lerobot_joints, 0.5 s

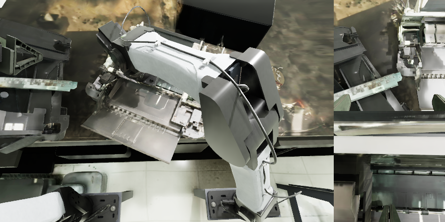R joints 42 125 104 -53 25 62, 406 42 79, 46 -15 -87, -38 -92 -4, 3. L joints 28 87 91 -68 30 45, 343 313 263, 57 -27 -77, -42 -91 1, 92. Camera 59 0 553, 40 -3 -92, -3 -100 2
{"right_j1.pos": 42.1, "right_j2.pos": 125.2, "right_j3.pos": 103.7, "right_j4.pos": -52.8, "right_j5.pos": 25.0, "right_j6.pos": 61.9, "right_grip.pos": 4, "left_j1.pos": 27.6, "left_j2.pos": 87.3, "left_j3.pos": 91.4, "left_j4.pos": -68.0, "left_j5.pos": 30.2, "left_j6.pos": 44.8, "left_grip.pos": 100}

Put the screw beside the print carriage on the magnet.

{"right_j1.pos": 42.7, "right_j2.pos": 118.7, "right_j3.pos": 101.4, "right_j4.pos": -52.5, "right_j5.pos": 25.5, "right_j6.pos": 62.5, "right_grip.pos": 1, "left_j1.pos": 27.6, "left_j2.pos": 87.3, "left_j3.pos": 91.4, "left_j4.pos": -68.0, "left_j5.pos": 30.2, "left_j6.pos": 44.8, "left_grip.pos": 100}
